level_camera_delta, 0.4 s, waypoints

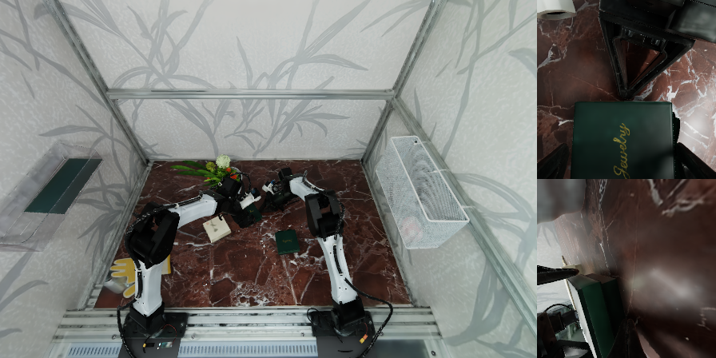R -30 892 548, -78 60 -18, 60 80 10, 0. L -87 866 519, 45 85 29, 53 0 -85, 95. Camera 905, 0 77 63, 100 0 0

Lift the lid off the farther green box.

R495499500501501500500 L504505501501500499501
